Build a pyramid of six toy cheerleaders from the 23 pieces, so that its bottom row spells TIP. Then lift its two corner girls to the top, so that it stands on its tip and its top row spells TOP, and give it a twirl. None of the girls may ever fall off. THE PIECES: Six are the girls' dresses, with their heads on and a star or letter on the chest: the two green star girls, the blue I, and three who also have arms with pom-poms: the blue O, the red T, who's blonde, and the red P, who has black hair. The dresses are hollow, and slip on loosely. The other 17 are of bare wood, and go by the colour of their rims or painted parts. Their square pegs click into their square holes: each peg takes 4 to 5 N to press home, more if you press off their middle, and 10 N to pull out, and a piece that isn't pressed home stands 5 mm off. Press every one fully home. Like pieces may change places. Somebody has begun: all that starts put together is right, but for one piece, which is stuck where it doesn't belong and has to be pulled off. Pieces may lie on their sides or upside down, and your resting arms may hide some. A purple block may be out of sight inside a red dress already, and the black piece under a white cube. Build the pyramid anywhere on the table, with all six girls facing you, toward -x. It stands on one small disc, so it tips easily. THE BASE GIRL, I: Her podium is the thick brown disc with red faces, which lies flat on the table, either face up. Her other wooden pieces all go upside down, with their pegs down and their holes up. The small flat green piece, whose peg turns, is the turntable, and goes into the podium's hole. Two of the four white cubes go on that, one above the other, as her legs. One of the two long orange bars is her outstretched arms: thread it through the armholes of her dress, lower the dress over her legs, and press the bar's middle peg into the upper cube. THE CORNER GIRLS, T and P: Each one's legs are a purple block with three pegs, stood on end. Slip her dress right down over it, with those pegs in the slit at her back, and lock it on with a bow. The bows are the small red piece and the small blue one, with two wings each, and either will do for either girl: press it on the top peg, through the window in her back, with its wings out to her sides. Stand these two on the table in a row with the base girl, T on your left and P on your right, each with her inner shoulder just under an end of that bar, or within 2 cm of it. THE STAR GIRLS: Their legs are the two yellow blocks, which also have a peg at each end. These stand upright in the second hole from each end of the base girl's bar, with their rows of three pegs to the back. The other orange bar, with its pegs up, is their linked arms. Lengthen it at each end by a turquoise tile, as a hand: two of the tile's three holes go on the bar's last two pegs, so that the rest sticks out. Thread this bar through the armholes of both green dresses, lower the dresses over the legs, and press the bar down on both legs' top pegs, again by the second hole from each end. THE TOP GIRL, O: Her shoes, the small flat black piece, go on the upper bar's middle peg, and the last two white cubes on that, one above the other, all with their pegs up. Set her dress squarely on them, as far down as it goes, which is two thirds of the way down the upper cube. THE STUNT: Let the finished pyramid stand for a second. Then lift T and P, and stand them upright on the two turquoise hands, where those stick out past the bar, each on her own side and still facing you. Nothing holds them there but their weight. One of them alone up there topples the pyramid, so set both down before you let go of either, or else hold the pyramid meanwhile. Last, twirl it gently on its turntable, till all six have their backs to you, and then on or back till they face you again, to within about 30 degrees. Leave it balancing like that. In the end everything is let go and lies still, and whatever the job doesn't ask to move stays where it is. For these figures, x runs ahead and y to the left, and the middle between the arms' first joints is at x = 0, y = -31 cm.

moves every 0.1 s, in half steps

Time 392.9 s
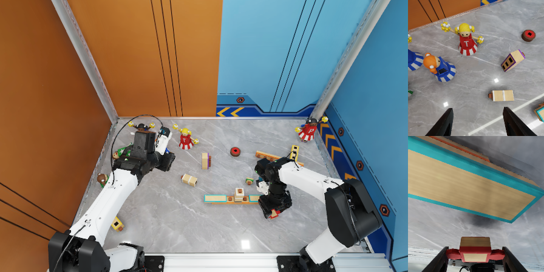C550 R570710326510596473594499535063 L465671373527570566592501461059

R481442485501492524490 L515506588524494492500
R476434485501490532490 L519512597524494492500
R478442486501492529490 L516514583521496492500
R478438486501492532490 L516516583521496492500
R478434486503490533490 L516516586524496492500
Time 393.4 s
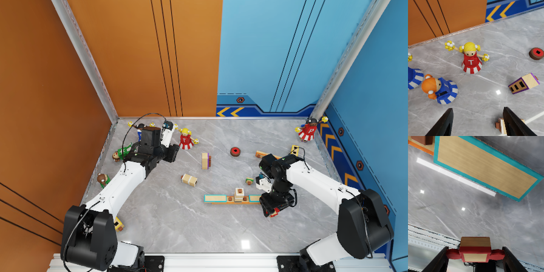C550 R566701325499597476591511540063 L468675388528562573593501464059

R474424488507488538490 L518522595525494490500
R478436490506490532490 L513518572521496492500
R477434492509488534490 L513522570521496492500
R475430494510486537490 L513524572524496492500
R475428498511488538490 L513532572523496491500
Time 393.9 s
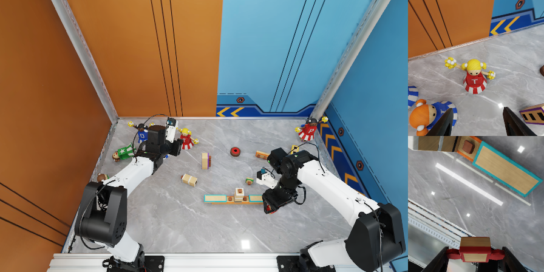C550 R563692325485597479586523545063 L471680401529553580594501466059

R470416507517486544490 L512552562517496492500
R464412512521482549490 L511558554514496492500
R469430508517484540490 L507538540512496496500
R465430513521482542490 L506542532507498497500
R461428520524480544490 L507544526503498499500
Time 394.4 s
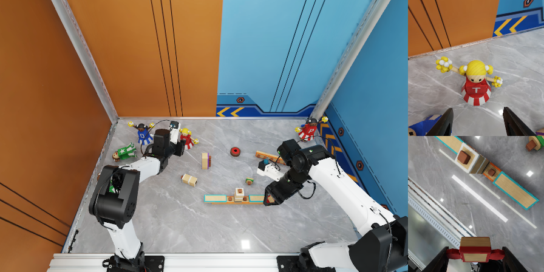C550 R559679329465593488576536554063 L473691410528549583595499468059

R455424538532478551490 L508552529
R450424549537478554490 L508560529
R446432555539476554490 L508554531500500500500
R441438567544474554490 L508544536
R436448578547472553490 L507524530503500499500
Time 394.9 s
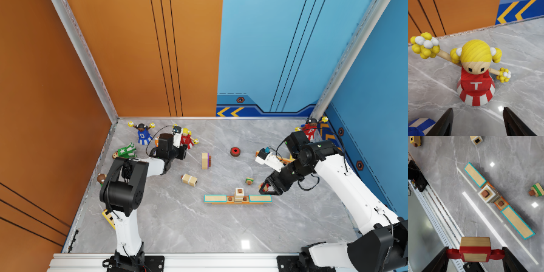C550 R553671336445584497561543567063 L474703412528553580595499468059

R435456587549472553490 L505510522
R435464591550472551490 L505498515
R434468593553474551490 L503496514
R448472571542478541490 L503496514
R451480569542478539490 L503498514
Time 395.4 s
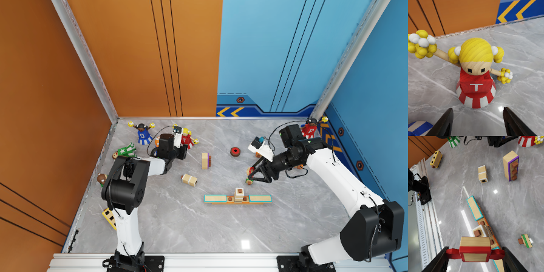C550 R542669351426567505540538584063 L474705413528552580595499468059

R449488569542478539490 L501498513
R454492561537480535490 L501498513
R452498564537478535490 L503498514
R450498568541478536490 L501498513
R452498564541478536490 L501498513
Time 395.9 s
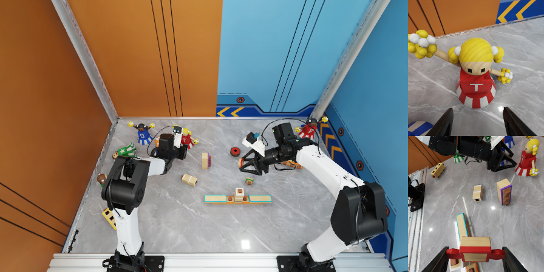C550 R535674363417555508528529592063 L474705413528552580595499468059

R451506561542476534490 L501498513
R449506562542474534490 L501498513
R449508562542474534490 L501498513
R450512563542476534490 L502500511
R451508566547476535490 L500502507
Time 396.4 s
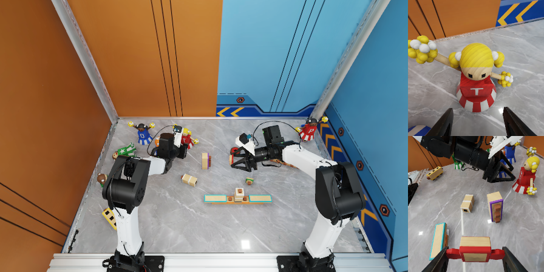C550 R528685375410542506515519597063 L474704414528551581595499468059

R451502566548474536490 L501502503
R461486551543478530490
R468484539534482524490
R475484529528484520490
R478492527521486518490
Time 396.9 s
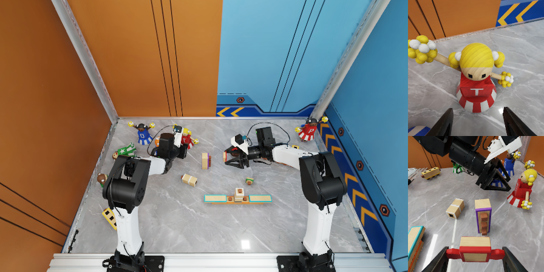C550 R522691383406533504507507599063 L474704414528551581595499468059

R482500521516488515490
R484498514515488514490
R484490514516490512490
R484484514516490512490
R485484512514490511490
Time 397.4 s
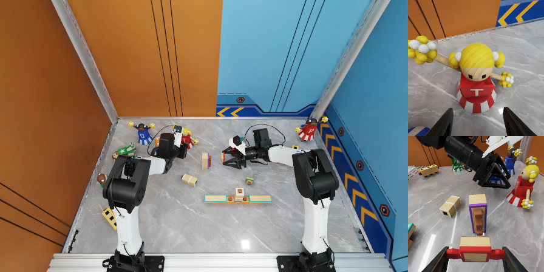C550 R521696385405531503505506600063 L474704415528551581595499468059

R488486511513490513490
R489488510511490512490
R491486506511490512490
R491482506512492510490
R491476504512492510490
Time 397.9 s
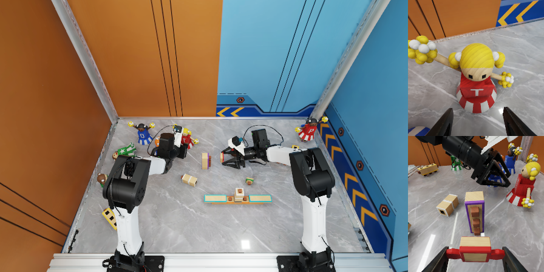C550 R520699387405531502504506600063 L474704415528551581595499468059

R492474505512492510490
R493476503512492510490
R493476503512492510490
R492476502510492511490
R494476501510492511490
R494478501510492511490
R493478500510492511490
R494478501511492509490
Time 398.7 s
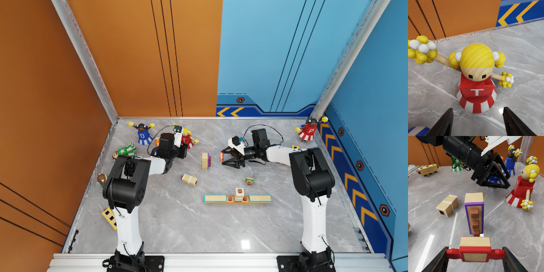C550 R520698387405530502503505600063 L474704415528551581595499468059

R494478501509492508490
R494478501509492508490
R494478501508494510490
R494482498506494509490
R494482498506494509490
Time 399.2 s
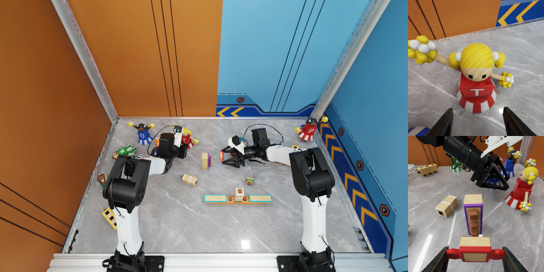C550 R520697387405530502503503600063 L474704415528551581595499468059

R495482497506494509490
R495484497506494509490
R495484497506494509490
R495484497505494508490
R495484497505494508490
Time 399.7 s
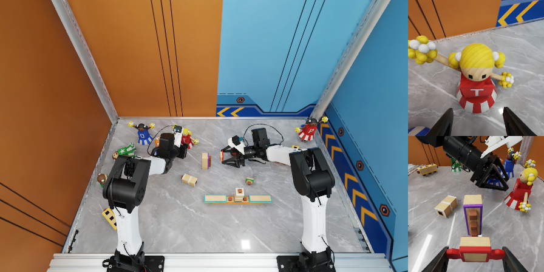C550 R520697388404530502503503600063 L474704415528551581595499468059

R495484497505494508490
R496484495505494508490
R495484497505494508490
R495484497505494508490
R495484497505494508490
R496484495505494508490
R496484495505494508490 L504508517
R495486497505494508490 L507514530502498501500
R495486497505494508490 L507516530
R497486498505494508490 L507518523
R497488498505494508490 L507514519
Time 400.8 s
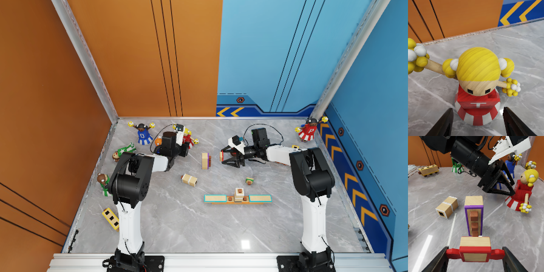C550 R520697387404529501502503600063 L476707419527551582595499468059

R497488498503494507490 L504508517
R497488498504496505490 L505508515
R496488500504496505490 L504508512
R496488500504496505490 L505510515
R497486501504496505490 L504508512
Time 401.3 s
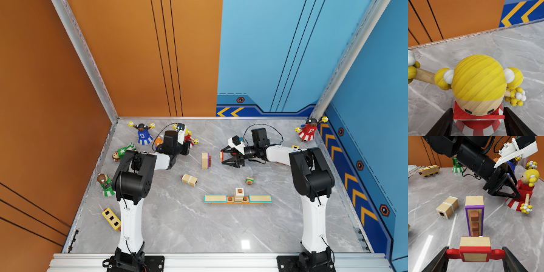C550 R519697387404528501502503600063 L477709423527550582595500469059

R497486501506496506490 L504510512
R497488501504496505490 L504508512
R497486501504496505490 L502508508
R497486501504496505490 L500506504
R497488501504496505490
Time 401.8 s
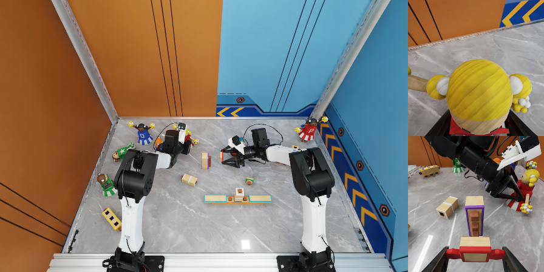C550 R519697387404528501502503600063 L477710424527550582595500469059

R497486501504496505490
R497486501504496505490
R497486501504496505490
R497488501504496505490
R497486501504496505490
R497488501504496505490
R497488501504496505490
R497490501504496505490
R497490501504496505490
R497490501504496505490
R497490501504496505490
R497490501504498505490
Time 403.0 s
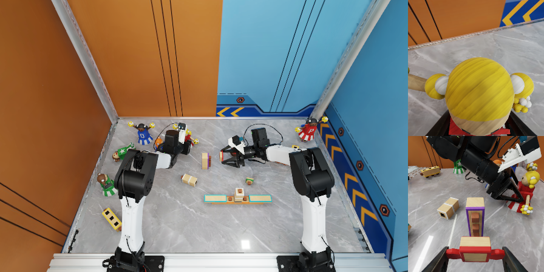C550 R519696387404527500501503600063 L477710424527551582595500469059

R499492502
R499494502
R500496500
hold
hold
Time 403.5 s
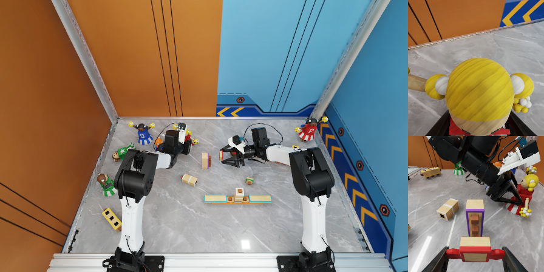C550 R519696387404526500500501600063 L477710424527550582595500469059

L501500498500500500460
L500500500500500500460
L500500500500500500460
L500500500500500500460
L500500500500500500460
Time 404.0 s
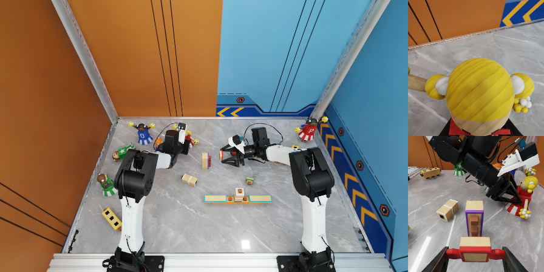C550 R519695387403526500500500600063 L477710424527550582595500469040

hold
hold
hold
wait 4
L500490496496502500490
L500482488492502502490
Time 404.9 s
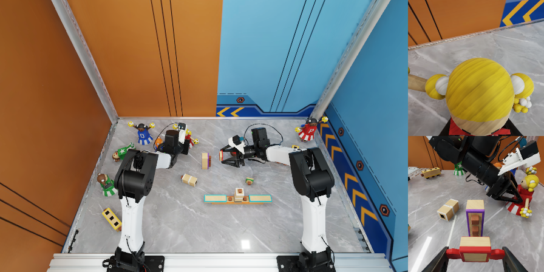C550 R519696387403526500500501600063 L477710424527551582595500469040

L504468483489506502490
L506456475488510504490
L512442458485520509490
L520428442484532511490
L528404426484546514490
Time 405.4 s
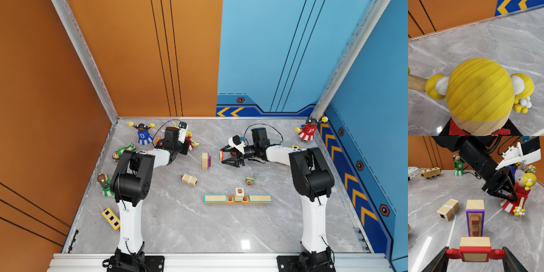C550 R519696387403526500500501600063 L478708419530561573593500462040

L532386416487554513490
L536370409489558510490
L532366404490560508490
L529374402491562506490
L527384398491562504490
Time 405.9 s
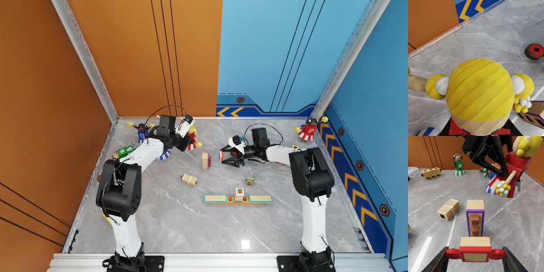C550 R519696387403526500500501600063 L484687406546568557576502436040

L526396400493562500490
L526402403495562497490
L530412408497562493490
L533416414501562491490
L535428423504562486490
